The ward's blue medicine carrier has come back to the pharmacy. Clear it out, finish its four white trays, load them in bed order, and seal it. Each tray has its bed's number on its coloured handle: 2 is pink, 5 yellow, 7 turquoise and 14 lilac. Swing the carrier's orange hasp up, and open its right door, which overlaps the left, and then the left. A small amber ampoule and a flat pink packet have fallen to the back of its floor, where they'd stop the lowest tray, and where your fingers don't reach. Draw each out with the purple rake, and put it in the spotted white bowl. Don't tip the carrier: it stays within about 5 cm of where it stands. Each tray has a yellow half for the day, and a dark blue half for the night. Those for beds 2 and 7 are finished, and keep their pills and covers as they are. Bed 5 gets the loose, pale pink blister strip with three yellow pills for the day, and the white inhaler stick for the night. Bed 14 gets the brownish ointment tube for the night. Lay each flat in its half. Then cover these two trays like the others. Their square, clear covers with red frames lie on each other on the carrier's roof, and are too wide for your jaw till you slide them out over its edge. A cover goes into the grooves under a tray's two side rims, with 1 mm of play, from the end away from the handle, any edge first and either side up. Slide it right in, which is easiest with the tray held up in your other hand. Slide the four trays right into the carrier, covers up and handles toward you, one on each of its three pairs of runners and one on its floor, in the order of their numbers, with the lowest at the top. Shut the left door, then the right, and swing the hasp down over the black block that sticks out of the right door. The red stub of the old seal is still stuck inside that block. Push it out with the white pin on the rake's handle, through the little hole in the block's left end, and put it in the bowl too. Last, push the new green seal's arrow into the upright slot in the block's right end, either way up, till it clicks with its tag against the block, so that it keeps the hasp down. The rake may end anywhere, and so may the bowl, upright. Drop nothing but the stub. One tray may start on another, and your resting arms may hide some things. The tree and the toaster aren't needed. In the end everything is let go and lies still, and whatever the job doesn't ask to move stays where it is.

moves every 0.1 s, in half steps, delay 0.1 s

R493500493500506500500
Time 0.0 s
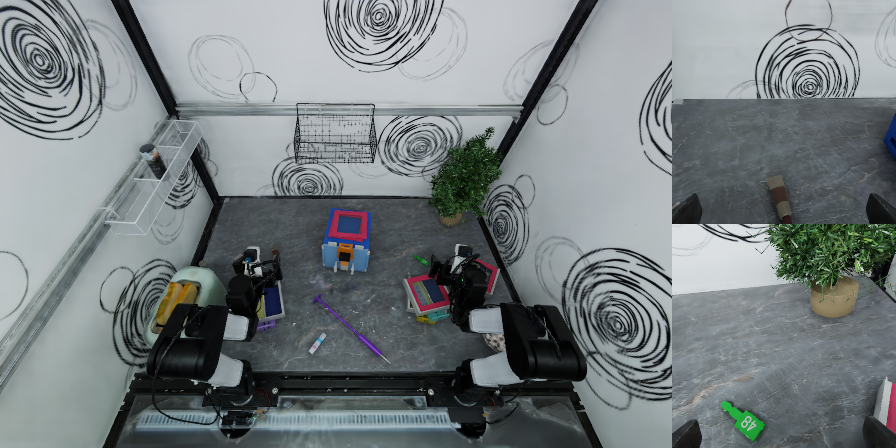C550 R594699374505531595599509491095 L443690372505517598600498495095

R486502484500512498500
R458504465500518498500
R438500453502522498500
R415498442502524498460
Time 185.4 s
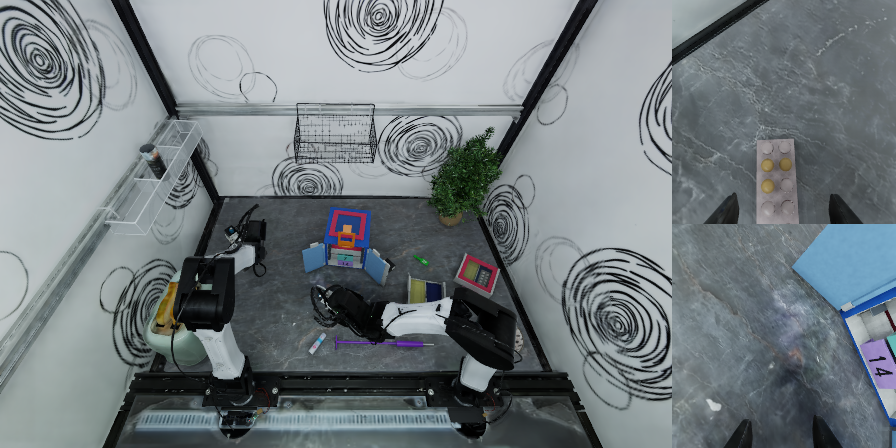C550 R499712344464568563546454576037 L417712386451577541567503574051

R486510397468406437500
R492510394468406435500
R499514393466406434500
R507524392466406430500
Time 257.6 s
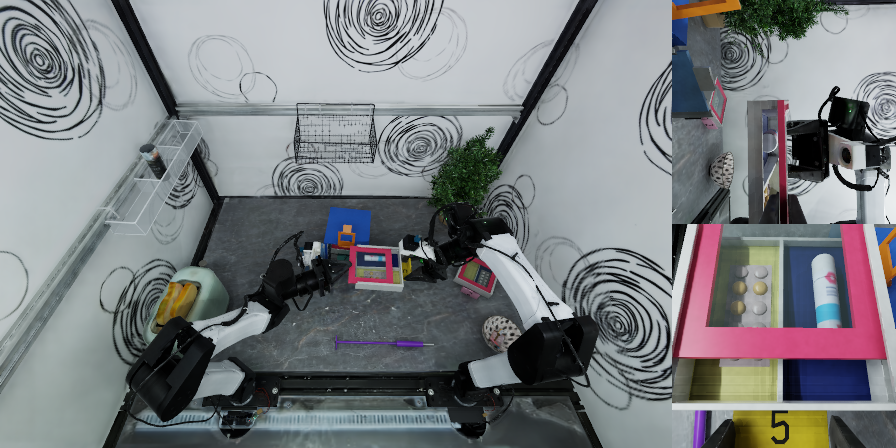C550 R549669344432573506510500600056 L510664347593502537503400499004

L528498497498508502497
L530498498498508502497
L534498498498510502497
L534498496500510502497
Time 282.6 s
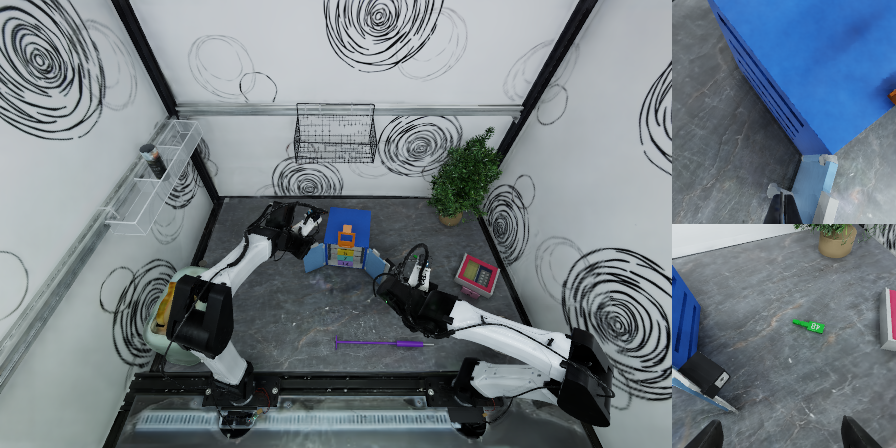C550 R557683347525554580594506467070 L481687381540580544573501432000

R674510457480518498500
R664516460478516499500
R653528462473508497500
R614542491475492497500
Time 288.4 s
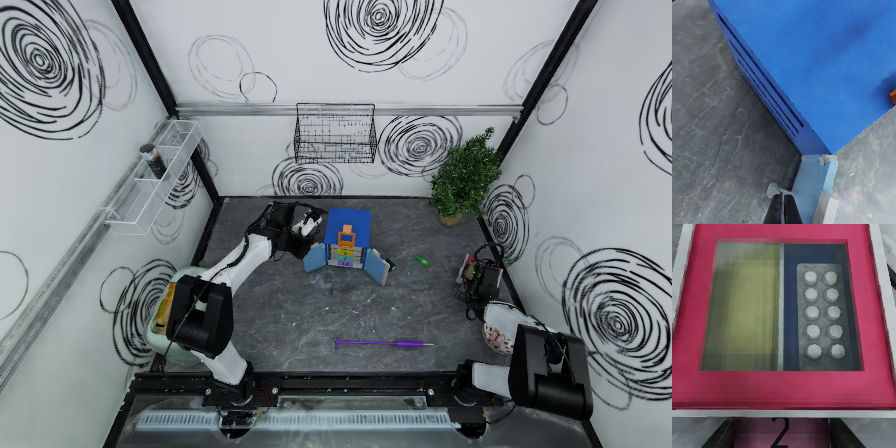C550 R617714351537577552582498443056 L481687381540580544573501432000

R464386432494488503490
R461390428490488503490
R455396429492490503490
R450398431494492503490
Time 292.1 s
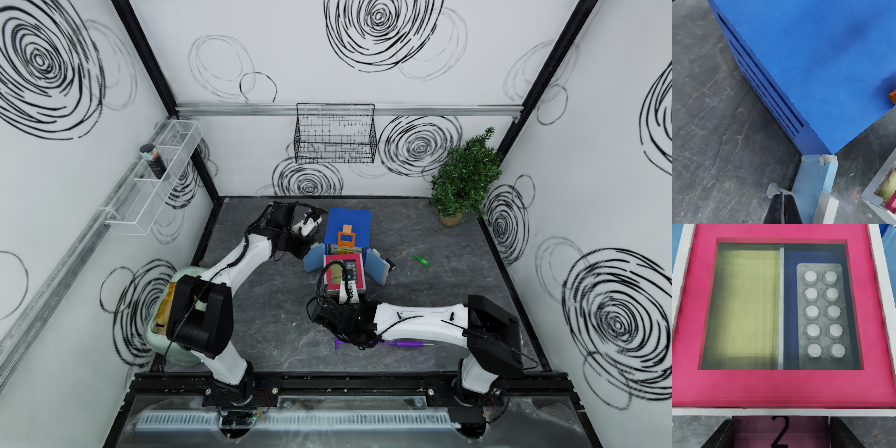C550 R508698340496567575600502504056 L481687381540580544573501432000

R508500503
R506500503
R506498501
R504498502
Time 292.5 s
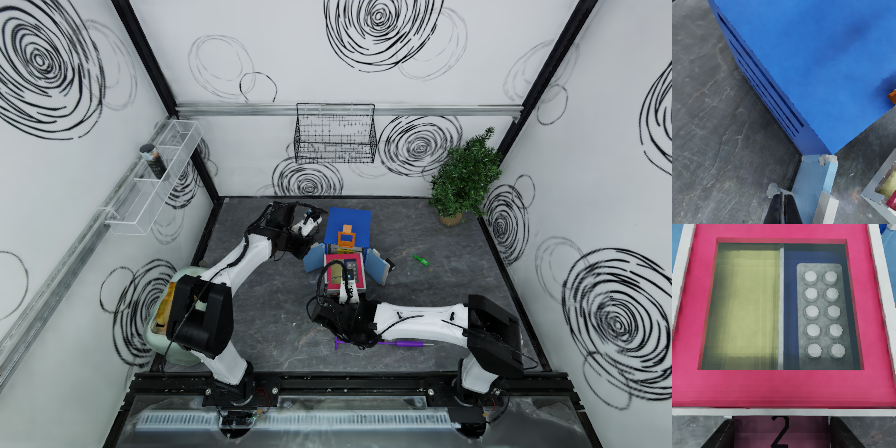C550 R508698340497566575600501503056 L481687381540580544573501432000

hold
hold
hold
hold
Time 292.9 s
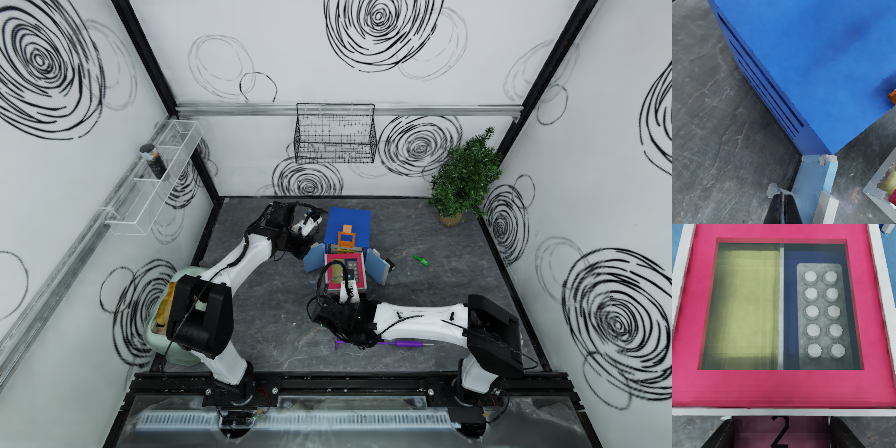C550 R509698340498566575600501503056 L481687381540580544573501432000

R499500506500502500490
R499500510
R498500516500504500490
R498500518500504500490
R497500512
R498500504
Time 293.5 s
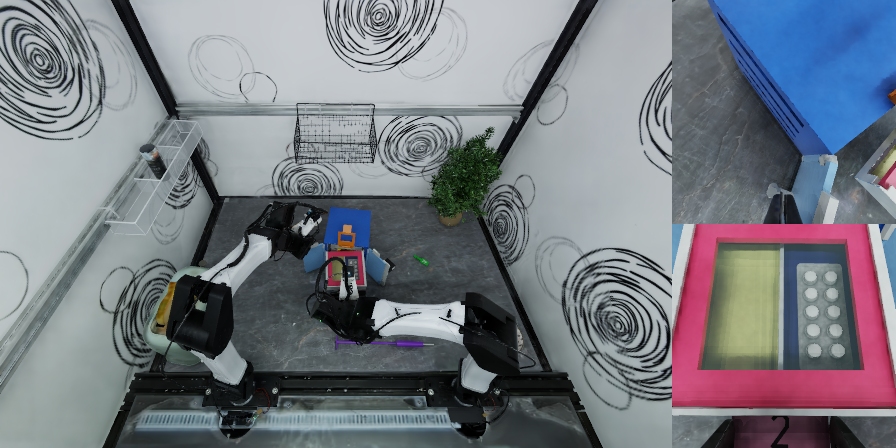C550 R509697343499566575600500500056 L481687381540580544573501432000

hold
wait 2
R496500504500502500490
R497500508
R497502512
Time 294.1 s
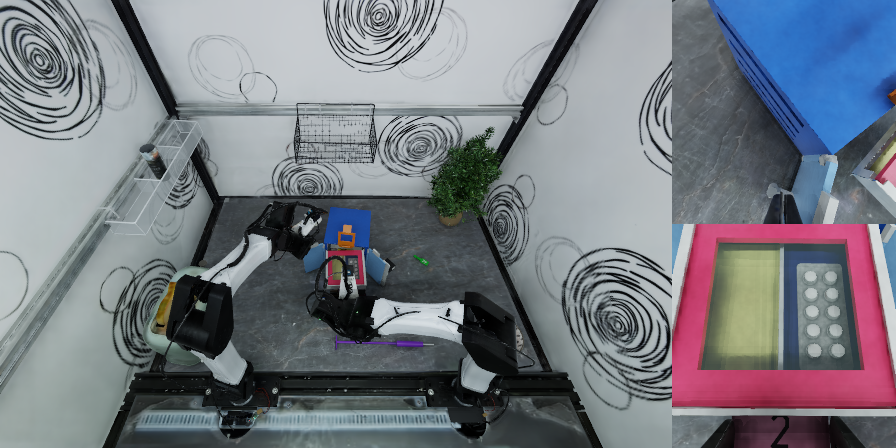C550 R508697343500566575600500500056 L481687381540580544573501432000

R500502514500504500490
R499502512
R497500506
hold
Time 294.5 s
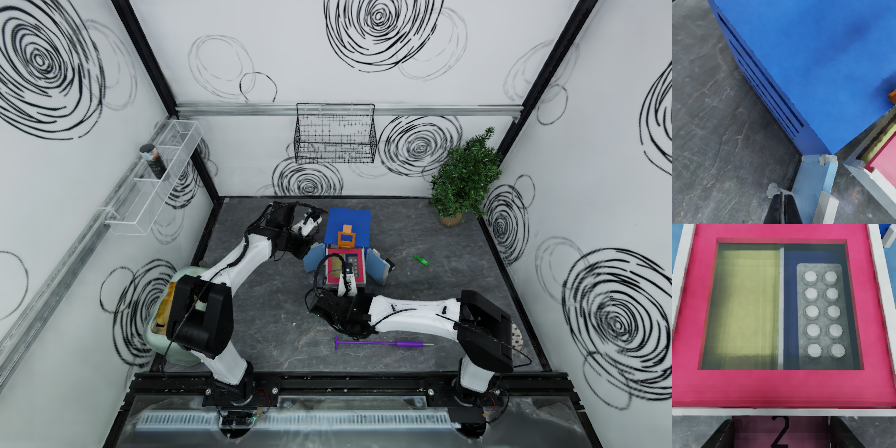C550 R508698345501566575600500498056 L481687381540580544573501432000

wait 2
R504504500
R508508497500500496490
R508508497
R508508497
R512510499
R516512498498502496490
R518512502
R521514506498504496490
R519514506
R519512506
R517512510498506498490
R516512516498506498490
R514510520498508498490
R513510527498508498490
R512510531498510498490
R512510535496512500490
R508504535492514501490
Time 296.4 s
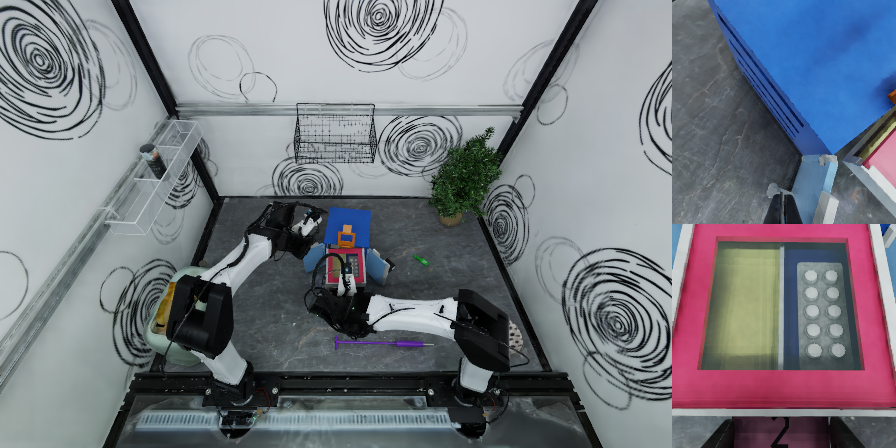C550 R508698346503566575600497498056 L481687381540580544573501432000

R508498535490514503490
R502490536491514505490
R496484537491512509490
R498488532495510507490
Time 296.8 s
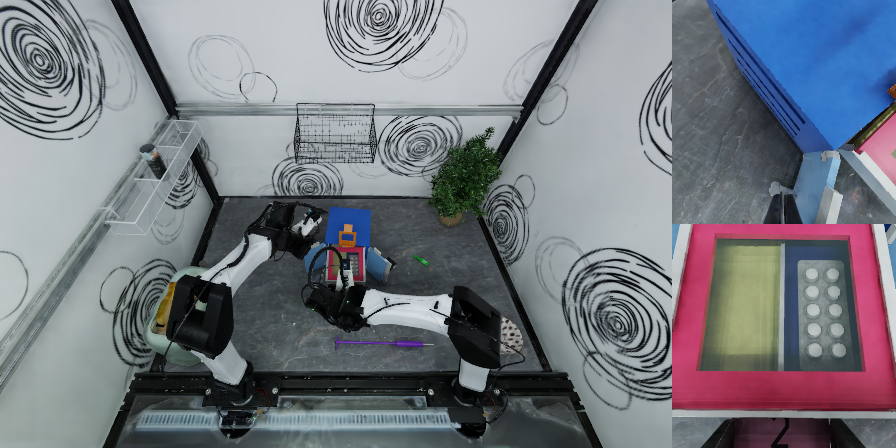C550 R508698347507569572600496493056 L481687381540580544573501432000

R500492530499506506490
R502496530501504506490
R502496530503504506490
R502496530503504506490
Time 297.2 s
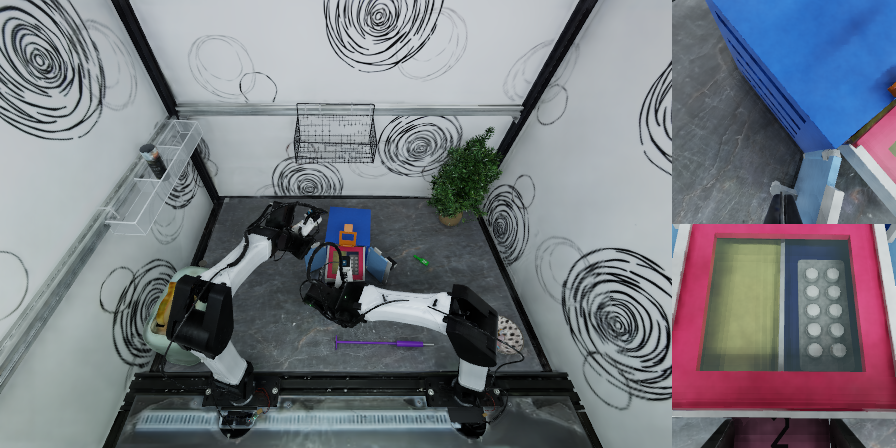C550 R507697348508571570600497492056 L481687381540580544573501432000

R502496530503504506490
R502496530503504506490
R502496530503504506490
R500496518
R496498504502502504490
R497498494
R500498484500502502490
R493498475500498502490
R490498469502496502490
R492498467505486505490
R500498470509478509490
R523498473507476509490
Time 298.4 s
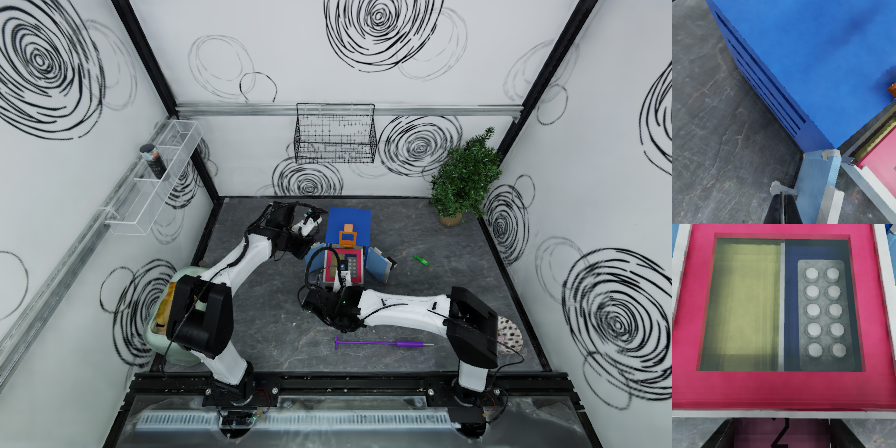C550 R507698345506570571600497495056 L481687381540580544573501432000

R528488479507478511490
R508480485506484513490
R493484491503488512490
R485490494501492510490
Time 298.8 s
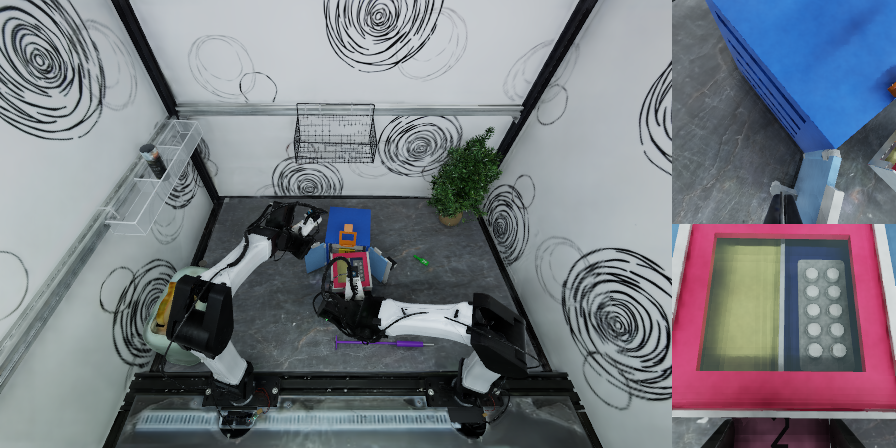C550 R513698342500568573600497503056 L481687381540580544573501432000

R489496493499494508490
R493498491499494506490
R495498491499496506490
R495498491498496504490
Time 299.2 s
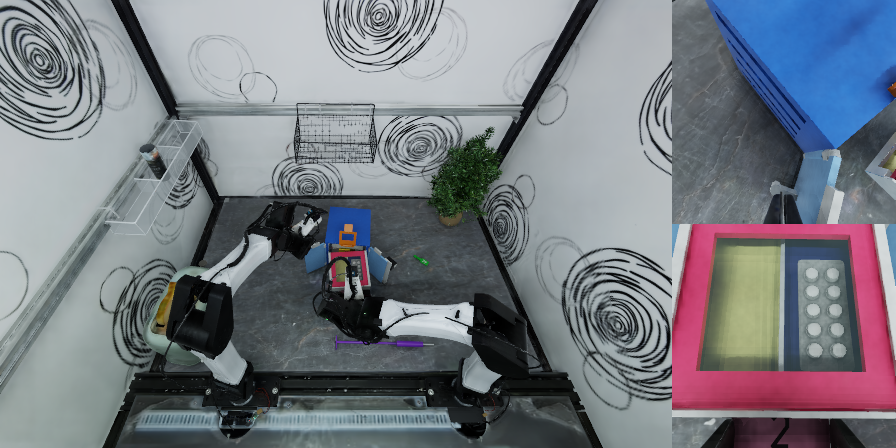C550 R512698342498567574600498504056 L481687381540580544573501432000

R491494493499496506490
R491496493
R495500495
R498502496
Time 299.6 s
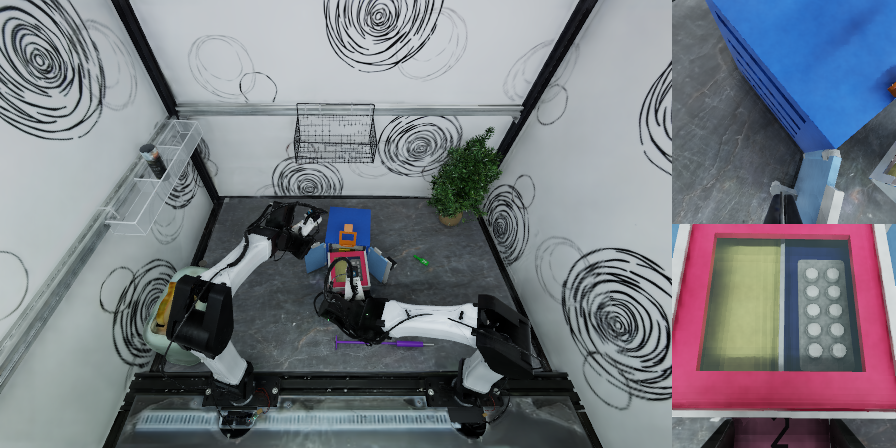C550 R511697341495567574600501505056 L481687381540580544573501432000

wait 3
R499504510500504498490
R499506522500506498490
R499506522500506498490
R496506519
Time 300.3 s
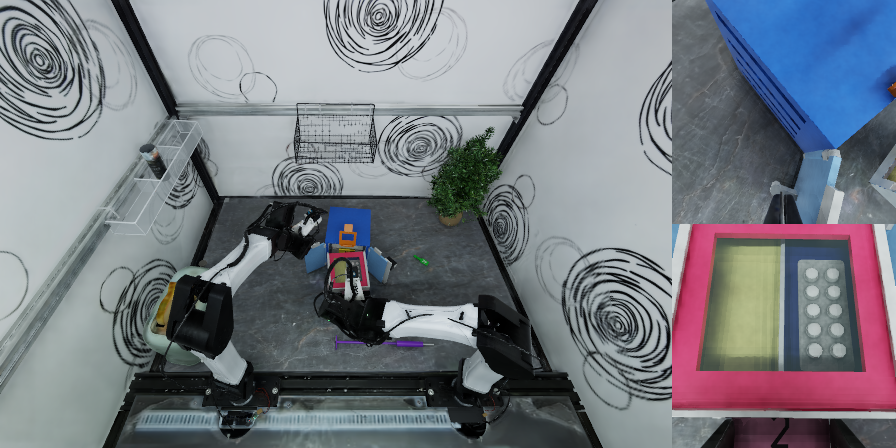C550 R511698341495567574600501506056 L481687381540580544573501432000

R496504521
R495502527500506500490
R495502529500508500490
R495502527500508502490
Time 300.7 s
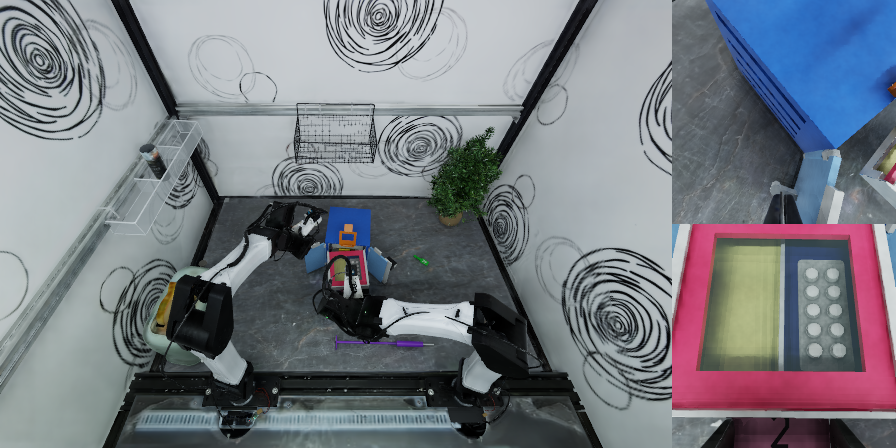C550 R511698343496567574600501505056 L481687381540580544573501432000

R494502521
R498502514
R497502510
R497502508
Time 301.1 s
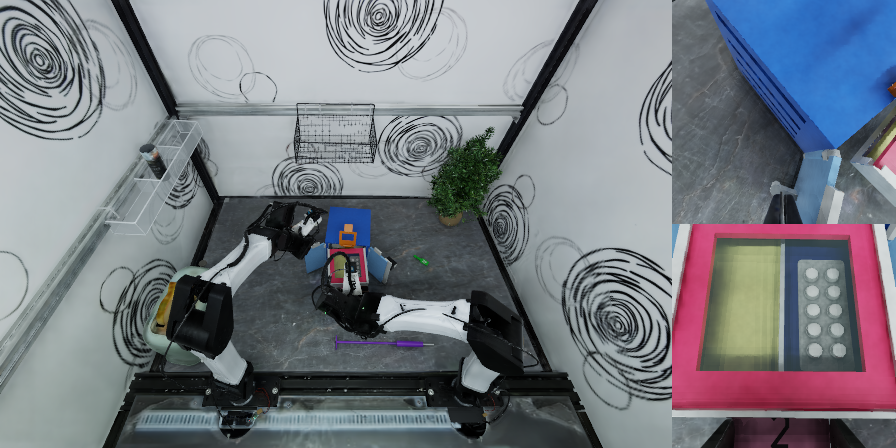C550 R510698345497567574600501502056 L481687381540580544573501432000

R497502508
R499502508
R499500506
R498500502
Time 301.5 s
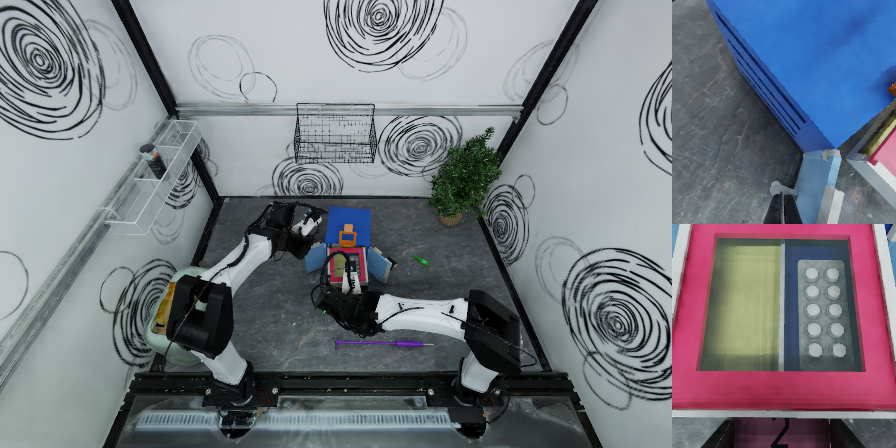C550 R510698346498567574600501502056 L481687381540580544573501432000

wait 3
R504504498
R507506495500500498490
R509506495
R509506495
R514508496
R518508498498502496490
R520510502
R523512505498504496490
R523512505498504496490
R521510506498504496490
R519510510500506496490
R518510516500506496490
R516510520500508496490
R515508526500508498490
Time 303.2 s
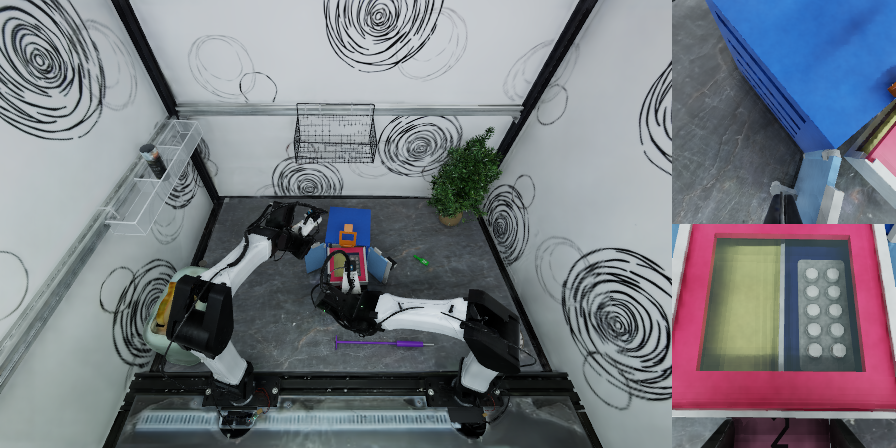C550 R510698346498567574600501501056 L481687381540580544573501432000

R516508530498510496490
R518506530498510496490
R510502515491508495490
R511498511487508493490
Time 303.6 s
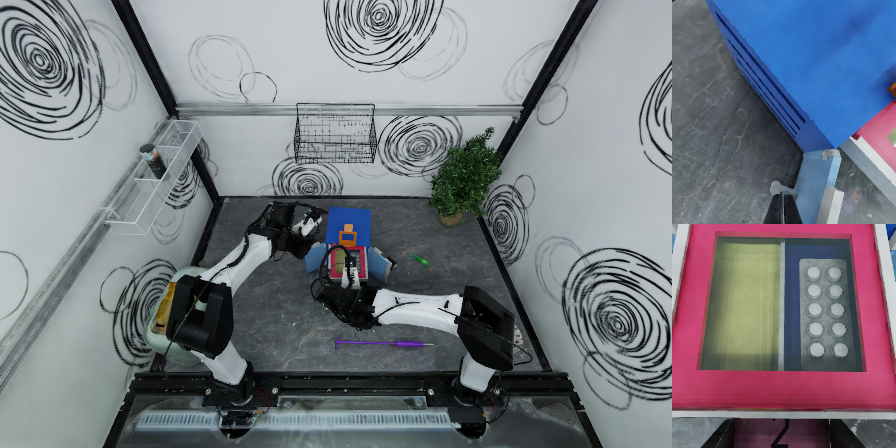C550 R510699350500568573600501498056 L481687381540580544573501432000

R504492516487508495490
R499490522492508499490
R503494522496508500490
R504496514
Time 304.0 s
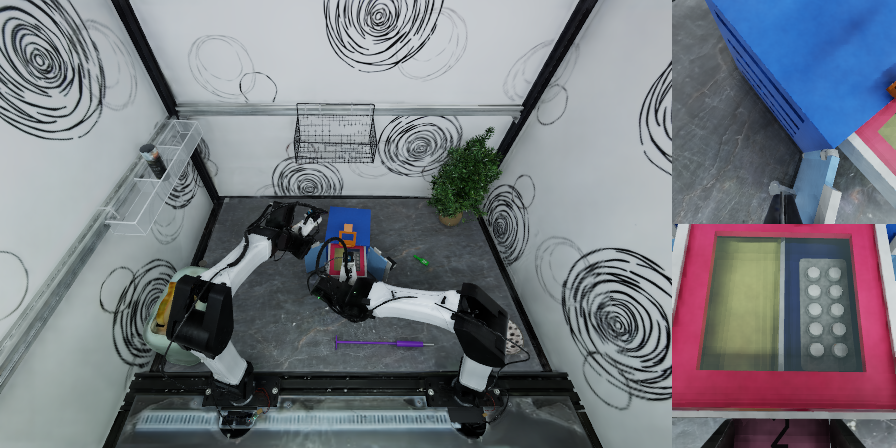C550 R509697351503572569600500495056 L481687381540580544573501432000

R506496501
R506498501
R506498501
R506498501
R506498501
R506498501
R506498501
R506498501
R504498502
R504498502
R504498502
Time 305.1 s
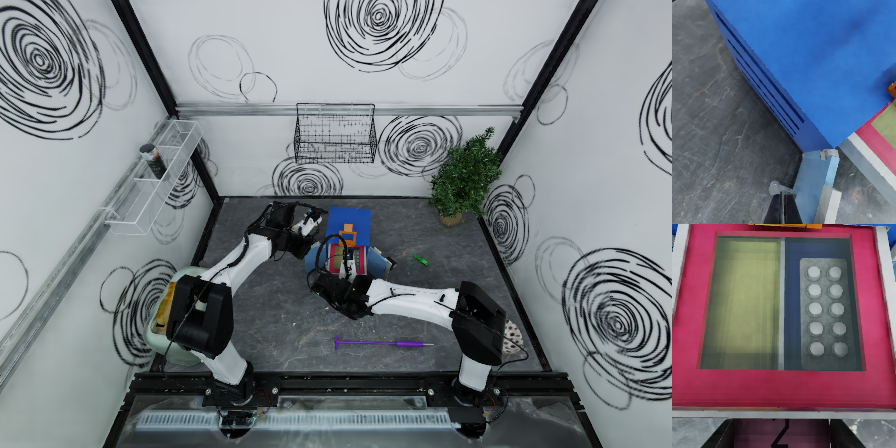C550 R509697352504573569600500494056 L481687381540580544573501432000

R504500502
R504500502
R504500502
R504500502
R504500502
R504500502
R504500502
R504500502
R504500502
R504500502
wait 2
R504498504494504497490
R505496507489508495490
R498490518488510497490
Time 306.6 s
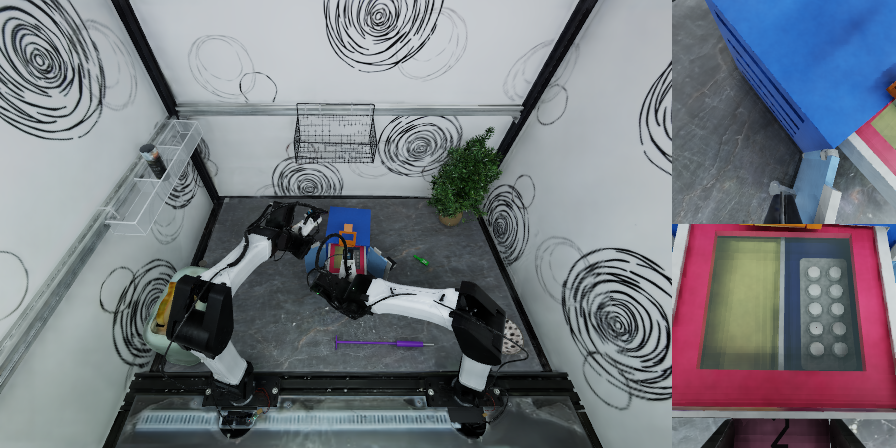C550 R509697352504573568600500494056 L481687381540580544573501432000

R495490529488508497490
R498492538492504497490
R499494544496500498490
R501498546
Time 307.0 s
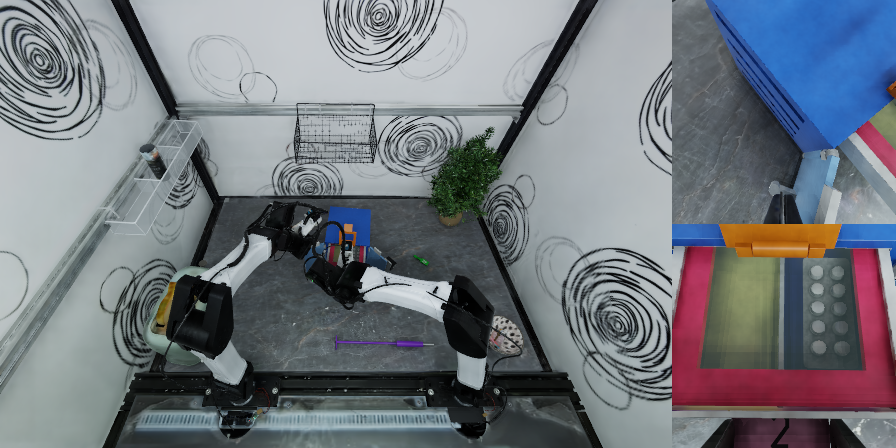C550 R508695357507577564599501488056 L481687381540580544573501432000

R504498548
R506498550502498496490
R506500550
R504500538
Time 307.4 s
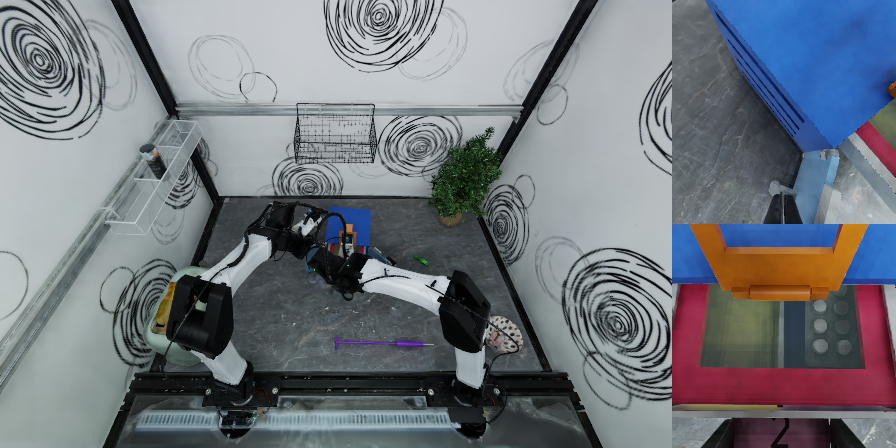C550 R508695363508577563599501487056 L481687381540580544573501432000

R505500526
R504500516502498498515
R502500514502498498515
R501500512502498498512
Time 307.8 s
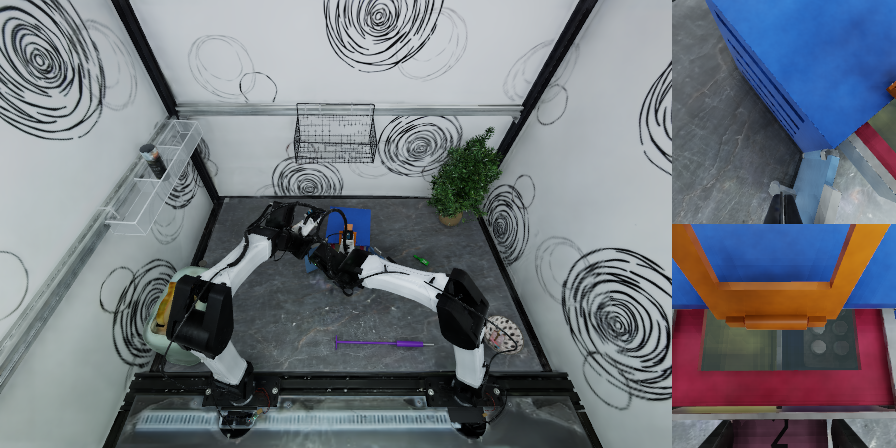C550 R510694366509576564599500485064 L481687381540580544573501432000

R486504500498492498500
R481508492496490498500
R483508494496490500500
R485510492496490498500
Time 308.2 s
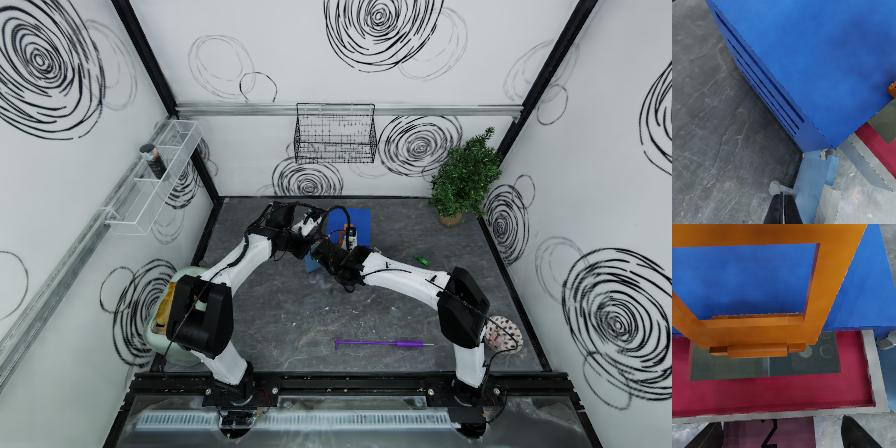C550 R511693368511575565599501483070 L481687381540580544573501432000

R487512491496492498500
R483504494510494501500
R480494500525496503500
R479484492547498505500
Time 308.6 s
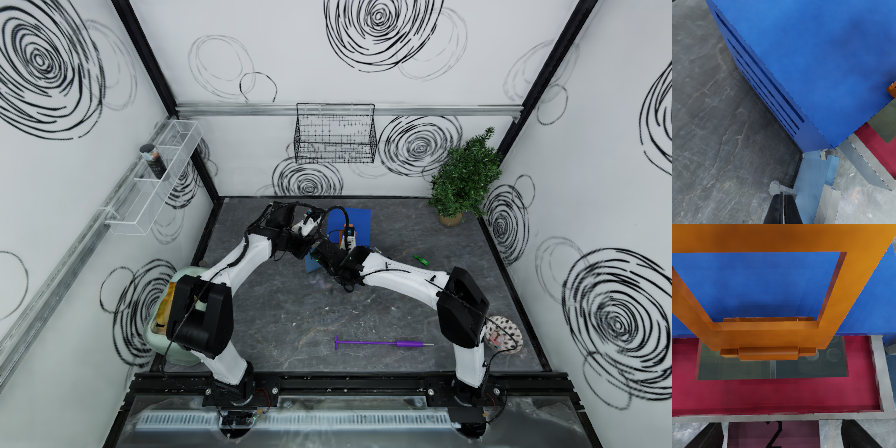C550 R510694369509574567599500486070 L481687381540580544573501432000

R482468486565500504500
R487452475579502507500
R487432473590504510500
R493434473586504510500
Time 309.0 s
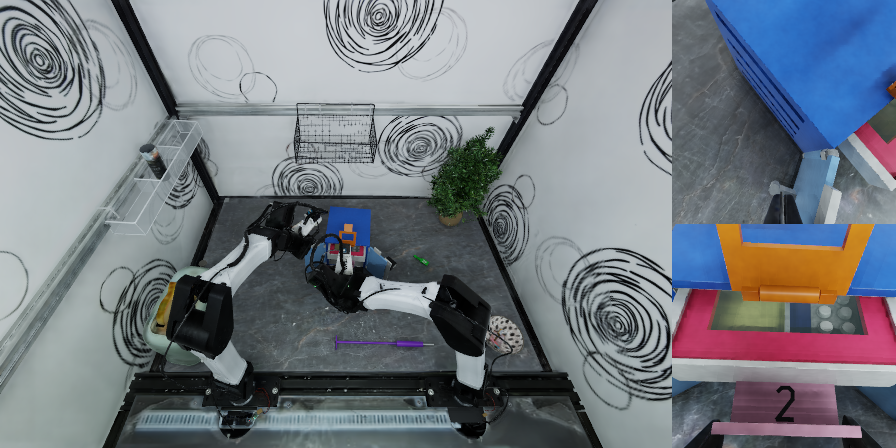C550 R508698364509554583600498491070 L481687381540580544573501432000

R498440470578504511500
R503458475557504507500
R506478479539502503500
R503484488523502503500
